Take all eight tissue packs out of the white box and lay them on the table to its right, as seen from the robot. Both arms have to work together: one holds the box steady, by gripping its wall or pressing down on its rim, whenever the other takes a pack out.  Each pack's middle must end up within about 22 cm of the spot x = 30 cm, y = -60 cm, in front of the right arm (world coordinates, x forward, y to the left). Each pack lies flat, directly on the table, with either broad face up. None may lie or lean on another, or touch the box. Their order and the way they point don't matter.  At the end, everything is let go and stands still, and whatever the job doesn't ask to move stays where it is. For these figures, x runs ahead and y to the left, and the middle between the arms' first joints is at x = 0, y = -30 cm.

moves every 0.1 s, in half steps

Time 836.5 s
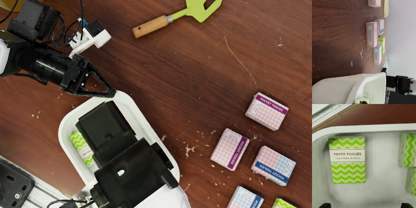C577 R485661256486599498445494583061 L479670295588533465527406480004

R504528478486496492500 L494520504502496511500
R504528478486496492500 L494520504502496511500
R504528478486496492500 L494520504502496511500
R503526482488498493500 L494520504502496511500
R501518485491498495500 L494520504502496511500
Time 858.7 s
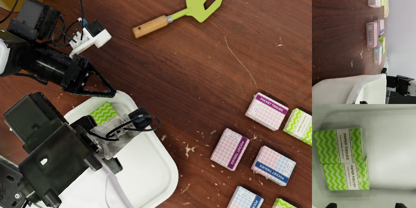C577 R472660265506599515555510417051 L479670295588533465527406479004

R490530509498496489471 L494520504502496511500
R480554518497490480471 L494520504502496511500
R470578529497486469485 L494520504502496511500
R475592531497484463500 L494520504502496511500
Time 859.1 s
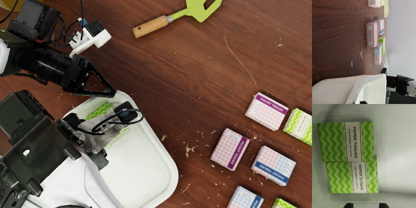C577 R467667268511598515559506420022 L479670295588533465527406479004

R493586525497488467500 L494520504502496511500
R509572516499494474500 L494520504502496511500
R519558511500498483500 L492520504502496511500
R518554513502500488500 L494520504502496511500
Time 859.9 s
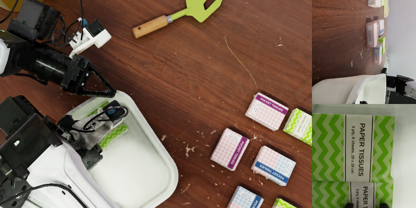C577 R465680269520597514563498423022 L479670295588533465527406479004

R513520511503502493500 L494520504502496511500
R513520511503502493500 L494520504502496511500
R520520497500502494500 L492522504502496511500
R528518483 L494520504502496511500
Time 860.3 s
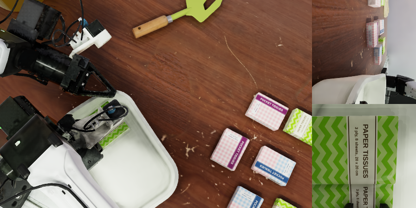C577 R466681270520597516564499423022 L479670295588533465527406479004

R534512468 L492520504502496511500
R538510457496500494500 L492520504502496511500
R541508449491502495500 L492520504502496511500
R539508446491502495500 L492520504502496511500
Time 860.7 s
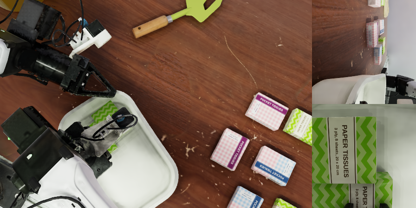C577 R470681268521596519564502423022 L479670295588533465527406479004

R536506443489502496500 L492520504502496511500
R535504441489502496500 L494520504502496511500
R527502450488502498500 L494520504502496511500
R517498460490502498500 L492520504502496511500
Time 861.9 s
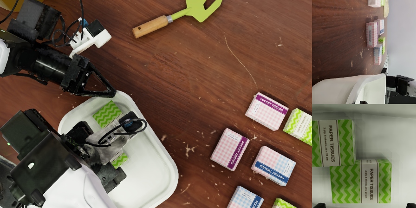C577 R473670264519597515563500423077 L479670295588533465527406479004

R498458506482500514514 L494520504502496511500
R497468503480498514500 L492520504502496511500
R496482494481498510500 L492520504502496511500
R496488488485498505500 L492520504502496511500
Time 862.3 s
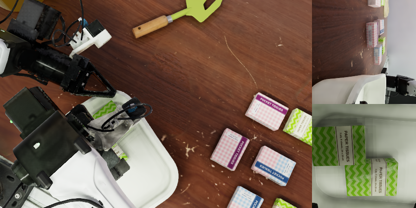C577 R473665267513598511563500422084 L479670295588533465527406479004

R497494484488498504500 L492520504502496511500
R497494486490500503500 L494520504502496511500
R498494489492500504500 L494520504502496511500
R495492490492500504500 L492520504502496511500
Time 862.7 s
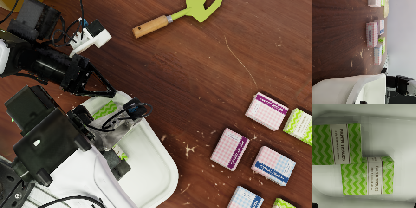C577 R473665266513599508563498423084 L479670295588533465527406479004

R496494492494500504500 L492520504502496511500
R498494495 L492520504502496511500
R500498496 L492520504502496511500
L494520504502496511500
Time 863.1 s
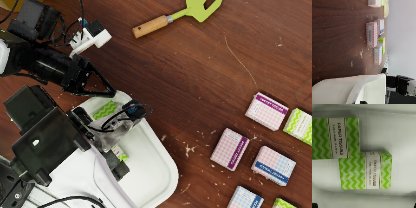C577 R473665265512599506564497423084 L479670295588533465527406479004

L494520504502496511500
L492520504502496511500
L492520504502496511500
R506522507 L492520504502496511500
R511544511502498501500 L492520504502496511500
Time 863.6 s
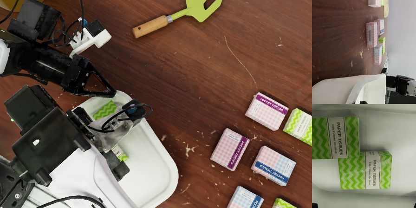C577 R473665265512599505564497423084 L479670295588533465527406479004

R512564509 L492520504502496511500
R505566510 L492520504502496511500
R492558514509498505500 L492520504502496511500
R486554514508498507500 L494520504502496511500
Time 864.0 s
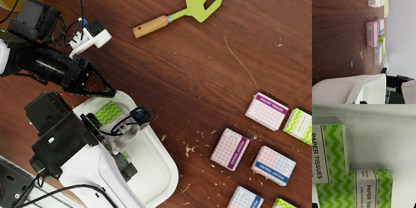C577 R476677264514599503564493424084 L479670295588533465527406479004

R487546512509498505500 L492520504502496511500
R489540511507500505500 L492520504502496511500
R493538508505500504500 L492520504502496511500
R495538507 L494520504502496511500
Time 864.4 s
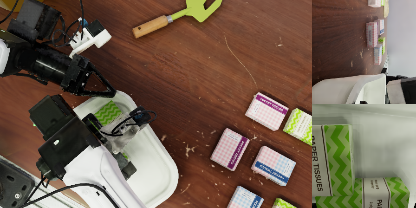C577 R475682265512599505564497424084 L479670295588533465527406479004

R497532503 L492520504502496511500
R497526501 L492520504502496511500
R497518501 L492520504502496511500
R500516500 L492520504502496511500
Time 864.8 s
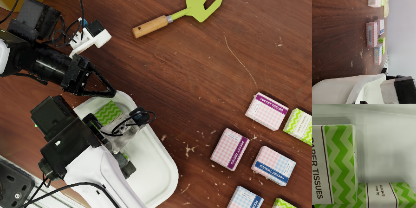C577 R474684266511599506564498424084 L479670295588533465527406479004

R501516498 L492520504502496511500
R503516499 L492520504502496511500
R503514497499500497465 L492520504502496511500
R501512498499500497465 L492520504502496511500
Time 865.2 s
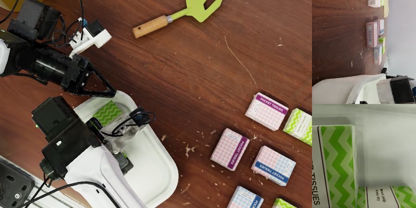C577 R474685266511599506564498424065 L479670295588533465527406479004

R501508498501500498482 L494520504502496511500
R503508499499500497488 L492522504502496511500
R503480499499500497488 L492520504502496511500
R503452499499500497488 L492520504502496511500
R511418489 L492520504502496511500
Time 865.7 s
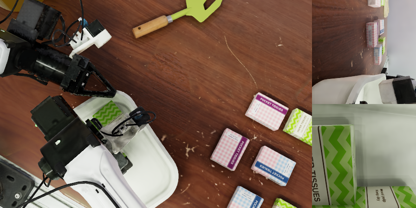C577 R474683266512599506564497424063 L479670295588533465527406479004

R517392483 L492520504502496511500
R534372466 L492520504502496511500
R542348456 L492520504502496511500
R534368468507500505490 L492520504502496511500
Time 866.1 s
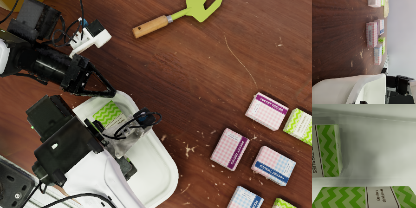C577 R478671262513599504564494424063 L479670295588533465527406479004

R521406478507500505490 L492520504502496511500
R512448490 L492520504502496511500
R507468494 L492520504502496511500
R505470498 L492520504502496511500
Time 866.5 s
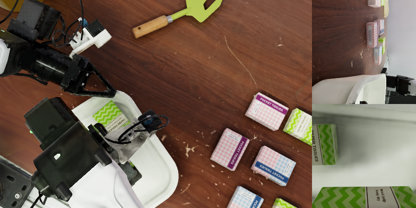C577 R480665260513599504564495424063 L479670295588533465527406479004

R503470497 L492520504502496511500
R502470501 L492520504502496511500
R501472503505500504490 L492520504502496511500
R499476504505500504490 L492520504502496511500
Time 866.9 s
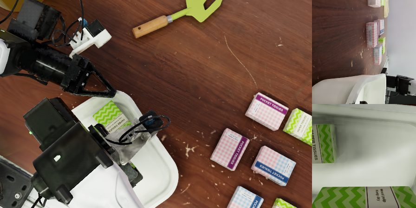C577 R480662260512599505564496424063 L479670295588533465527406479004

R499486502 L492520504502496511500
L492520504502496511500
L492520504502496511500
R499504502 L492520504502496511500
R499504502 L492520504502496511500
R500504500 L492520504502496511500
R500504500 L492520504502496511500
R500504500 L492520504502496511500
R502504501 L492520504502496511500
R500504500 L492520504502496511500
R500504500 L492520504502496511500
R527504497500486500490 L492520504502496511500
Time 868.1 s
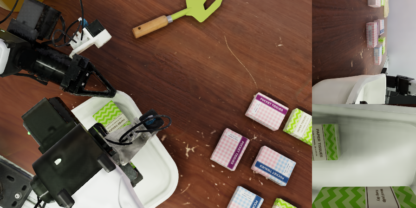C577 R480661260511599506565497424063 L479670295588533465527406479004

R553504494500470500490 L492520504502496511500
R576502490500456500490 L492520504502496511500
R580488498505450504490 L492520504502496511500
R574486502506444507490 L492520504502496511500
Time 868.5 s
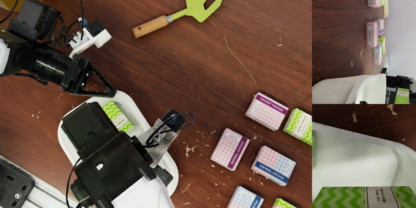C577 R493662257512599505577494437063 L479670295588533465527406479004

R570492501506440507490 L492520504502496511500
R568498500504438506490 L492520504502496511500
R567500498502438505490 L492520504502496511500
R565498497504438506490 L492520504502496511500
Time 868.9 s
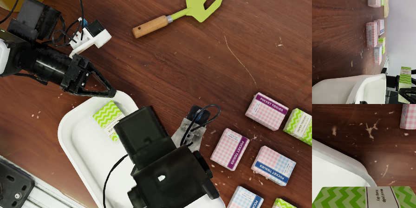C577 R508661255510599508591494459063 L479670295588533465527406479004

R565498497504436508490 L492520504502496511500
R566500495504436508490 L492520504502496511500
R567502498504434508490 L492522504502496511500
R563508496502434505490 L492520504502496511500
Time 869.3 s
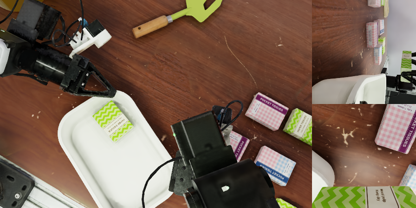C577 R522660254506599509599495484063 L479670295588533465527406479004

R563512496502434505490 L492520504502496511500
R562518495504434508490 L492520504502496511500
R563522496504434508490 L492520504502496511500
R561522497505434508490 L492520504502496511500
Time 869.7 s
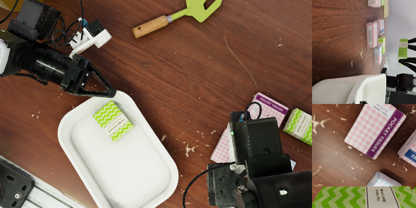C577 R537663252503600508599496511063 L479670295588533465527406479004

R558522500505432508490 L492520504502496511500
R558524500505432508490 L492520504502496511500
R560526499507432509490 L492520504502496511500
R560526499507432509490 L492520504502496511500
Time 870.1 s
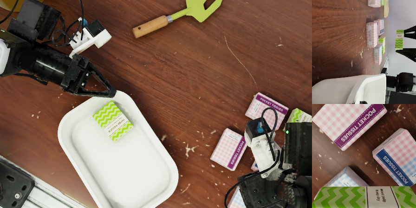C577 R549666251499600507594498534063 L479670295588533465527406479004

R558528498505432508490 L492520504502496511500
R558530500505432508490 L492520504502496511500
R558536498504432508490 L492520504502496511500
R559538497503434510490 L492520504502496511500
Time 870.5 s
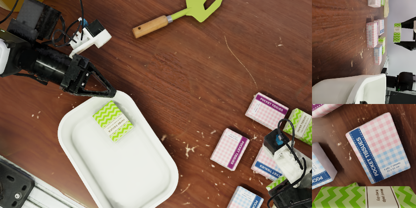C577 R563669249496600506580500560063 L479670295588533465527406479004

R561536497503434510490 L492520504502496511500
R558540500505436508490 L492520504502496511500
R557540507507436509490 L492520504502496511500
R541552511508448507490 L492520504502496511500
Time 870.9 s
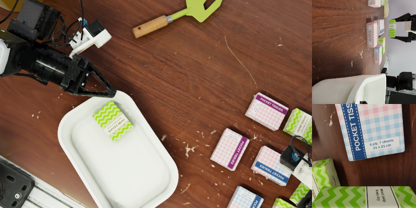C577 R575676247492600503561502579063 L479670295588533465527406479004

R527564514508458507490 L492520504502496511500
R507562515508472507490 L492520504502496511500
R494560511507482509490 L492520504502496511500
R486544508505490508490 L492520504502496511500
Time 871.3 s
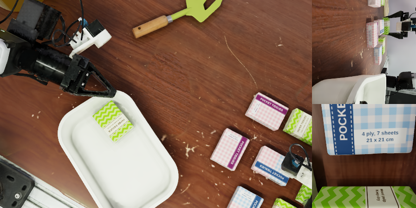C577 R579682248492600503550501586063 L479670295588533465527406479004

R487530506505494508490 L492520504502496511500
R487518506505498510522 L492520504502496511500
R484514503503498510522 L492520504502496511500
R484508498500500511515 L502506501502496511500
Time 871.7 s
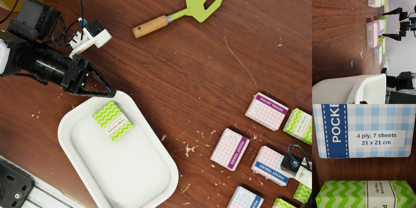C577 R580684249493600505548499588083 L479670295588533465527406479004

R484500498500500511500 L510490495502496511500
R467462503500502511500 L517458494502496511500
R452424508500504511500 L524426492502496507500
R429422518503508510500 L514424486507494503500
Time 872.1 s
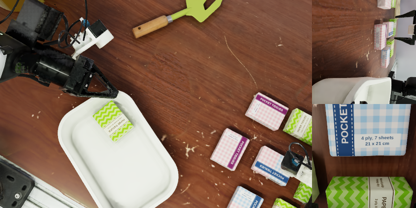C577 R578678250492600505548499587083 L481669294585543470538410477004

R408438523503510510500 L504422482514494497500
R396468516498512512500 L495432479520494493500
R396482516495516513500 L486450469521494495500
R400480520498520510500 L484464464521494495500
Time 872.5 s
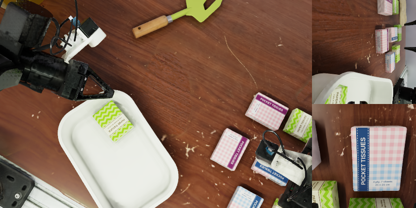C577 R564673254492600504549500587083 L478664292584551482544416467004

R405476526503520510500 L483466466524494494500
R406472529504522508500 L486466469526494493500
R408472529504522508500 L487464472528494493500
R408474529502522507500 L487464472530496494500
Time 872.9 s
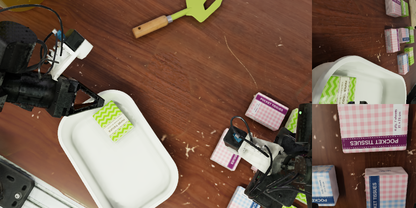C577 R549669258492599506553500585083 L474664289582556496550424457004

R408476527502522507500 L485466471530496494500
R410480528500522506500 L483472470527494495500
R411484526498522506500 L484474468527494497500
R411492526496522505500 L483476470527494497500
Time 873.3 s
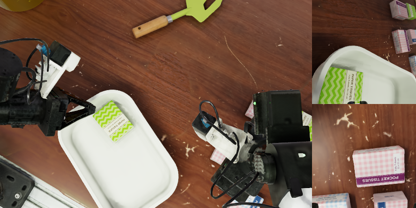C577 R537665263491599509557498582083 L471663286581559509554434448004

R412498524494520504500 L483476470527494497500
R412500524494520504500 L481480471527492497500
R412504524494520504475 L479482471526492499500
R411506526495520502475 L478484474526490499500
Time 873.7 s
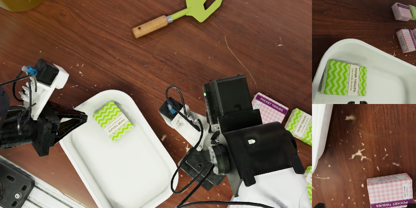C577 R523663267492599508561498579072 L467661281579557523557446438004

R411508526495520502487 L477484476525488501500
R411510526495520502500 L475484480526486499500
R411512526497520503500 L472486483526484499500
R412512524497520503500 L470486489526480499500
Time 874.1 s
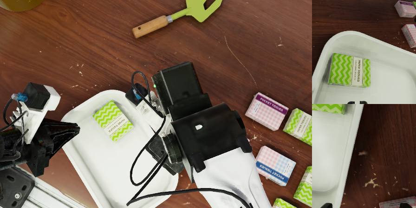C577 R507663272492599509566498575059 L464661275575556535561462430004

R412514524495520502500 L464490488530476499500
R409514526495518502500 L459492489537470499500
R416516524495518502500 L466488504526470495500
R427518517495516502500 L474482524512468490500
